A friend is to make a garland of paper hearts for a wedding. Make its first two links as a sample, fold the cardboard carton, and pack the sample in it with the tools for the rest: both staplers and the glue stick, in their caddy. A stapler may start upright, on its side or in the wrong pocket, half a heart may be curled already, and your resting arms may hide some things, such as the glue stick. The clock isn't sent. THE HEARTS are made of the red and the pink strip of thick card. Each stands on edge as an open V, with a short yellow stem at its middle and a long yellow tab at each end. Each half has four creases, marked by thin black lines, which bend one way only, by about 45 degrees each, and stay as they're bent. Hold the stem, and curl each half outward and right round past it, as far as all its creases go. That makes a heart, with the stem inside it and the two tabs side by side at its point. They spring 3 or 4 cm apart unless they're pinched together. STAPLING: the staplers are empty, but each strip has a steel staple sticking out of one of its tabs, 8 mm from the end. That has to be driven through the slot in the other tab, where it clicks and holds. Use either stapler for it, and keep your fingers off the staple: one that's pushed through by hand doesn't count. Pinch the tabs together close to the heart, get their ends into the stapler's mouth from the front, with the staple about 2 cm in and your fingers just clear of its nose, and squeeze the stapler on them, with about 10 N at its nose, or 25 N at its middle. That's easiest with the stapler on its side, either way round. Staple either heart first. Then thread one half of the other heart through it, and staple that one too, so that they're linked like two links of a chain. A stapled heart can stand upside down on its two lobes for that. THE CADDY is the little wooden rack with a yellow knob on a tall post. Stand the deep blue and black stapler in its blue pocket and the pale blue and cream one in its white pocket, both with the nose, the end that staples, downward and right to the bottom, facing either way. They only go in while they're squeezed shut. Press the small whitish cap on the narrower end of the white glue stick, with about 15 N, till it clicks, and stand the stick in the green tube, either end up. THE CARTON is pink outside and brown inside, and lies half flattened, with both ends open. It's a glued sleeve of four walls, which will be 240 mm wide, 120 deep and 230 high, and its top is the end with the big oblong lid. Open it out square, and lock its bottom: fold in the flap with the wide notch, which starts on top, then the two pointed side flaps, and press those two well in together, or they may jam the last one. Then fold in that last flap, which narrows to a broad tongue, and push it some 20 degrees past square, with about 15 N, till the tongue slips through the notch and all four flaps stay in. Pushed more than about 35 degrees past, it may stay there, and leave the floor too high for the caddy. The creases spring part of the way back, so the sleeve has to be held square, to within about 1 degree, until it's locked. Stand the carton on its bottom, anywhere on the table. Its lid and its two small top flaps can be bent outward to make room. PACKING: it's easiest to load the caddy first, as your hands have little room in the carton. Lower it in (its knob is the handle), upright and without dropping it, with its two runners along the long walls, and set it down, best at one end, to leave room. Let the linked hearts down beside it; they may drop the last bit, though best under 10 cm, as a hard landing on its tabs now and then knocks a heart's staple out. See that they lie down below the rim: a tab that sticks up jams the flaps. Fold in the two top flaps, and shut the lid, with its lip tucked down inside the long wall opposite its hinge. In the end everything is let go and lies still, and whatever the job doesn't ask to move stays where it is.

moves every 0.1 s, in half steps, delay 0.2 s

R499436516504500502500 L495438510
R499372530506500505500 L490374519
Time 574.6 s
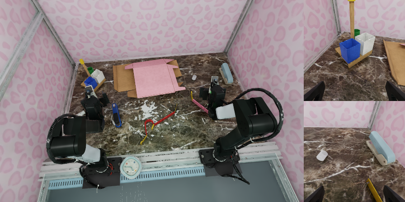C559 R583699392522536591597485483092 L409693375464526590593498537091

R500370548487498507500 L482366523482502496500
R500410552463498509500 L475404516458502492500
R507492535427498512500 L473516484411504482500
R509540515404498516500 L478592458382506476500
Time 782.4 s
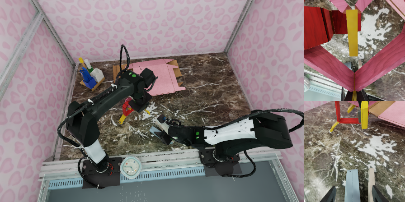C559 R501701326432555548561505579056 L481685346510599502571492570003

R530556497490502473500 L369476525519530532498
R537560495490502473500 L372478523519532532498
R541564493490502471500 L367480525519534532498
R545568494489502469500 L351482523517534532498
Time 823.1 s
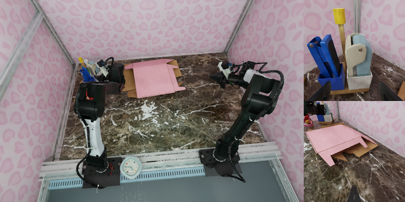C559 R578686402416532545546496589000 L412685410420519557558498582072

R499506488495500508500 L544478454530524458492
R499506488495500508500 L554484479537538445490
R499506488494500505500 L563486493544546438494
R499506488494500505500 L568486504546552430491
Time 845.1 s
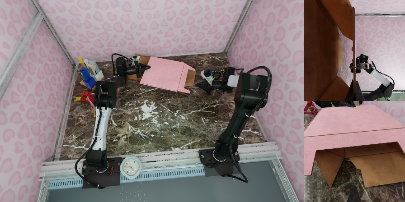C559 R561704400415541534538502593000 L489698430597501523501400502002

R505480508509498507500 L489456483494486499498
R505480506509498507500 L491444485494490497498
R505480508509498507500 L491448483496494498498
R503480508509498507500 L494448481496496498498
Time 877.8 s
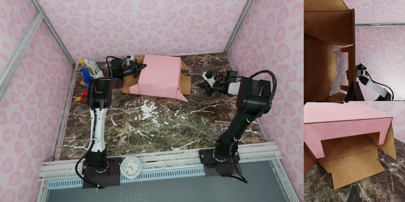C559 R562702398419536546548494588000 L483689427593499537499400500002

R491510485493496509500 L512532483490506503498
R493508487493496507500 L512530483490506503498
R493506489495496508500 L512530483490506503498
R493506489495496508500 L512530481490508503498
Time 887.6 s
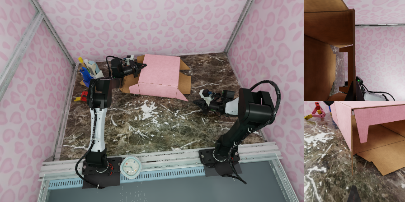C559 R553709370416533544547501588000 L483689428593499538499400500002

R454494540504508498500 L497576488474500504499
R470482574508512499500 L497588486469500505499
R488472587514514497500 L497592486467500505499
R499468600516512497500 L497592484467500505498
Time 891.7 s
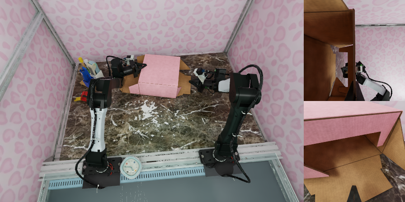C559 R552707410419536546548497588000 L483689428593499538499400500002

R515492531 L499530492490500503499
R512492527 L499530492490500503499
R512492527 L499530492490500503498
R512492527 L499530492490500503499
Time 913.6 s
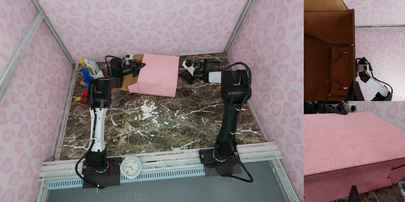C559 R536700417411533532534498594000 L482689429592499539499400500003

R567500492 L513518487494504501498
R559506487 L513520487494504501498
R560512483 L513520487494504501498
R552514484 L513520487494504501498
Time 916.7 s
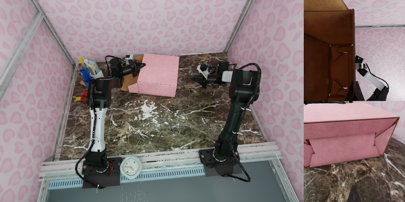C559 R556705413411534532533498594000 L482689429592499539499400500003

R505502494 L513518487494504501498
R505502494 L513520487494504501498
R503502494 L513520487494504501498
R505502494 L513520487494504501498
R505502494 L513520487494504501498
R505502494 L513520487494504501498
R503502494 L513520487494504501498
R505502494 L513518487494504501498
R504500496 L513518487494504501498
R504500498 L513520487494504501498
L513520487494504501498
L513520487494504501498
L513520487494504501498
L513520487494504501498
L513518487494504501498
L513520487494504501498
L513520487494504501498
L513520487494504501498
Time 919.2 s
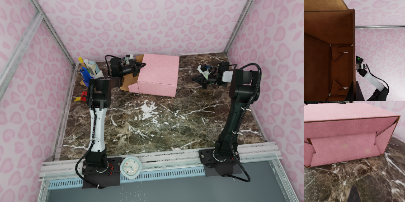C559 R556705412411533531533500594000 L482688429592501539500400503002

L491310417550510520498
L487292400564514528499
L484288384571516532499
L485294374573518536498
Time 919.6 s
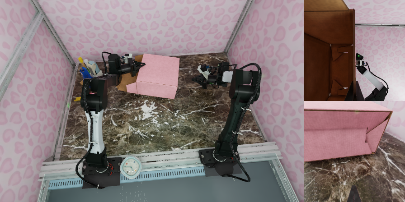C559 R556705412411533531533500594000 L481680421592509538508400504002

R516430499510500497500 L489302369575520541499
R532360497518500496500 L489308367574520545498
R524336474516500495500 L491332367570522548498
R510328453514498495500 L493344369570522550499
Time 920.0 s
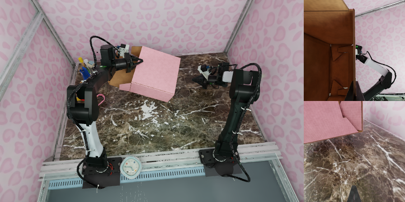C559 R557705411411534531534502594000 L480658406592518535526406480002

R474350426508496495500 L497368367566528552499
R455380412501496494500 L504390364560532551499
R438396404499498494500 L508426378552538551499
R428398405499498494500 L507454390546540550499
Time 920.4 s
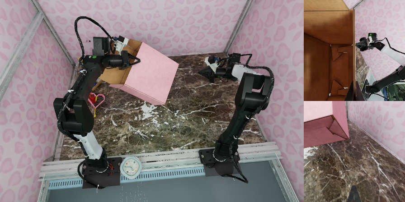C559 R560681405412533534535494594000 L479644391588535531546422458002

R429396412501502494500 L507464396546544546498
R435396418500506496500 L506468402547548542499
R437400418500510500500 L504470406549550538498
R439400420500512502500 L502468408551552537498
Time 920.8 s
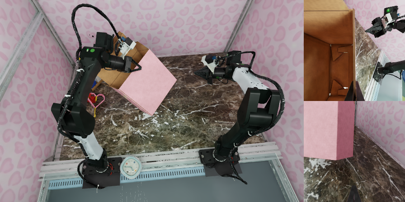C559 R549664390411533531531493595000 L481643377581554520554441440002

R440398425501512506500 L498476405549554532499
R442394429503514508500 L494480403550556530498
R444394431503514512500 L492484411552556527499
R446394431503516516500 L489486417552558523498
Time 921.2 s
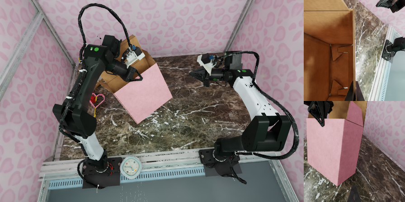C559 R538649374410530531531494595000 L482648365571570507547459422002

R458408450503516516500 L488490427553560519498
R471422467503516514500 L489494439553560517498
R484460505499518508500 L489500445551562514498
R490490527496516504500 L486502451551564512499
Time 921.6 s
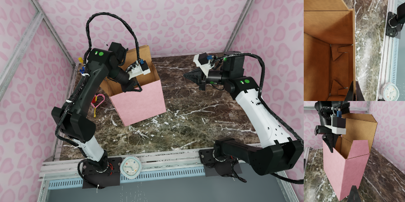C559 R528635361408524531531496595000 L481655354560580497528476407002

R497492530500514502500 L487492463547554508499
R500490524506512501500 L490482471544546504499
R501480516510510501500 L499478490532530497499
R501476512512508501500 L504482500523520494498
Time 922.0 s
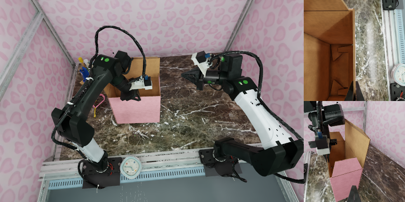C559 R526636361409525532534504594000 L479663346548587491503488401002

R501476510514508501500 L508478505519510492498
R501476510514508501500 L508476505517506491498
R501476510514508501500 L508476503515504491498
R501476510514508501500 L508474503513504491498
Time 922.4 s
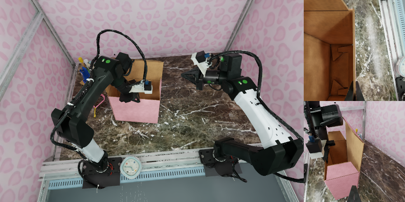C559 R526636362409526532535504594000 L479664346546589491494493400002

R501476510514508501500 L508474503513504491498
R499476508512506501500 L508474503513504491498
R500480504510504501500 L508474503513504491498
R500484500506502501500 L508474503513502491498
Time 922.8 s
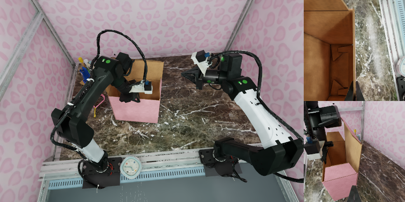C559 R526635363410525535536502593000 L479664346546589491493493400002

R500486500 L508474503513502491498
R500486498 L508474503513502491498
R500486498 L508474503513502491498
R500486498 L508474503513502491498
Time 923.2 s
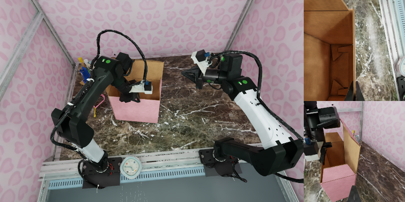C559 R526635363410525536538501593000 L479664346545589491493493400002

R500486498 L508474501513502491498
R500486498 L508474501513502491498
R500486498 L508474501513502491498
R500486498 L508474501513502491498
R500486498 L508474503513502491498
R500490498 L506474501513502491498
R500496498 L504474500511502491498
L504474500511502491499
L504472498511502491498
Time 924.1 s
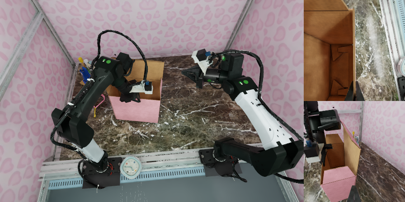C559 R527633363410523537538499593000 L479664346546589491493494400002

L504472498511502491499
R467508507500502502500 L508472503511502489498
R435514514 L510470505513500487499
R412520522500504502500 L510470505513500487499
R411536536496510500500 L510470503513500487498
R418520545500514502500 L508468501511500489498
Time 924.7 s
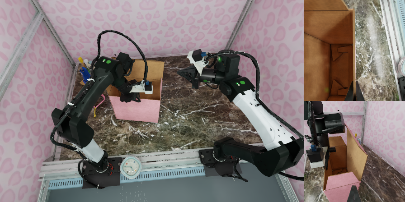C559 R519632362409522534535497594000 L479665346546588492493495400002

R422496547503514506500 L508466501511500489498
R444484543505514506500 L508466499511500489498
R463474539507512507500 L508466499511500489498
R486474551507510507500 L508466499511502489498
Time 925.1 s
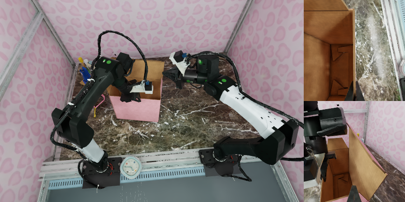C559 R505636365409523534535499594000 L480665347546588492492495400002

R494480566506506505500 L508466499511502489498
R499494580 L508466499511500489498
R505506585 L508466499511500489498
R507516579 L505460492515502487499
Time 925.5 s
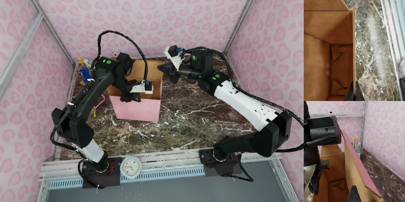C559 R501632371410521538539498592000 L480665347546588492492495400002

R506518573 L499456486519502486498
R503522558506496501500 L499464484517502485498
R504526549 L499470488517502485498
R548508504506498499500 L502480496515502487499
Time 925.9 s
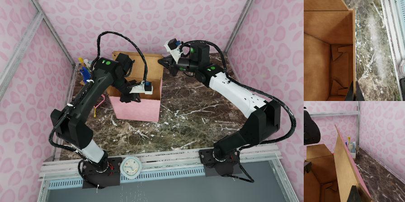C559 R501636383410521539540500592000 L479665346547588493493496400002

R591488466508498499500 L504486500515502487498
R612466433510494495500 L506486503513504487498
R608450407513488489500 L504488502511502489498
R586468391506476480500 L505494506505502490498
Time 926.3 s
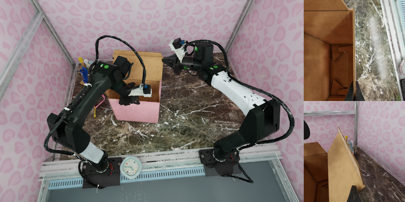C559 R509636384411521540541498591000 L478666344547588495492498400002

R572502386494472471500 L507500509503502494499
R564530385483466464500 L505500508503502494539
R560548381475464460500 L505500506503502494539
R549552396473466464500 L503496506503500494525
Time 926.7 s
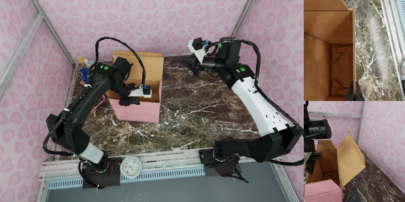C559 R524625370410524537534487593000 L479667344548587495492499400009

R538554409472470472500 L504490504503500494500
R522566436468478481500 L504488504503500494500
R514568457467484489500 L504488504503500494500
R506550472474490496500 L504488504503500494500
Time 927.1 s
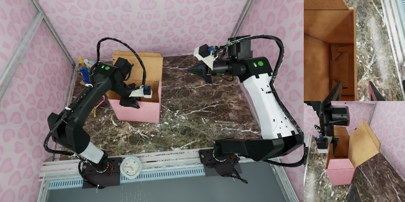C559 R531627358412541525521487597000 L479668344548588495491499400040

R504536482480492500500 L504486504505500494500
R501528486484494503500 L505450510511500489500
R501524490486496503500 L507414515517500485500
R501522490486496503500 L507394511519500486500
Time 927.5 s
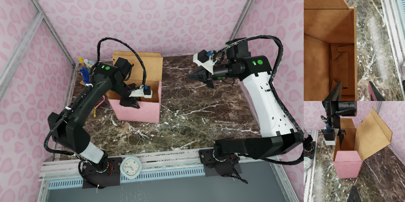C559 R533631355413546519517492598000 L479668345548588495491499400040

R501520490486496503500 L504396500513502487500
R501520490486496503500 L499424488505502490500
R501520490486496505500 L497444486499502492500
R501520490486496505500 L480428480507474493500
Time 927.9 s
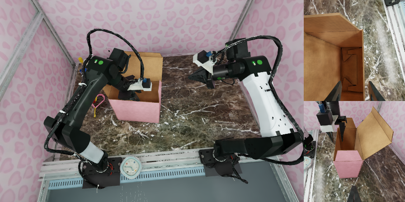C559 R533632355413547518517492598000 L480654347552585504491510401040

R501520490486496505500 L462400479517448491500
R501518490486496505500 L447384481523424494500
R501518490486496505500 L439374489529410494500
R501518488486496505500 L429396504523404494500
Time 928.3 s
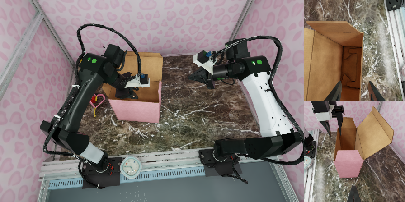C559 R533632355413547518517493598000 L477646346552585512503512401040

R501518488486496505500 L422424515515400491500
R501518488486496505500 L409460526507398489500
R501518488486496505500 L401478530505398486500
R501518488486496505500 L389482533510398481500
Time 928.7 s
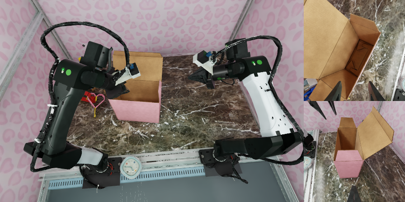C559 R533632354413547518517493598000 L468633344541582540544521413040

R501514490488496503500 L384480540514400475500
R499508492492496503500 L384474546521402472500
R498504496496496502500 L386470546523404472500
R498504500 L391478559520406474500
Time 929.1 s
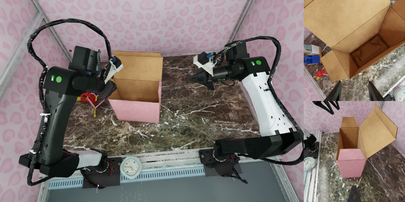C559 R533634353413546515516497599000 L451634347521582554581516443040

R500506502 L392490569516408475500
R500504502 L397496579518416479500
R500504502 L400500586519422484500
R500504502 L407502596521434488505
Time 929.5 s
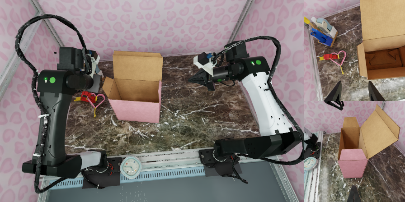C559 R533634353412546514514498599000 L434636354502579561599507487040

R500504504 L413502605523440492505
R500504504 L417492619526448496507
R500504502 L423482630530454501505
R500504504 L422480634532458505507
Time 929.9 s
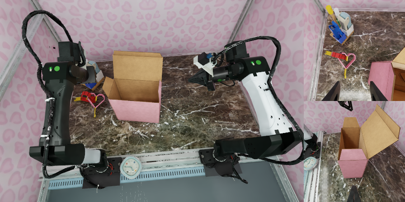C559 R533634352412546514514498599000 L421642367487580559598502519045

R500504504 L420476634534458507500
R500504502 L419484629530458507500
R500504504 L417490629528458506500
R500504504 L415492627526458506500
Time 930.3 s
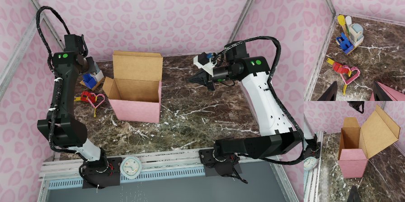C559 R533634352412546514514498599000 L411649386476579557593502536053

R500504502 L415494623526458506500
R500504502 L427486600524462506500
R500504504 L439478577522468506500
R500504504 L457480538516476505500
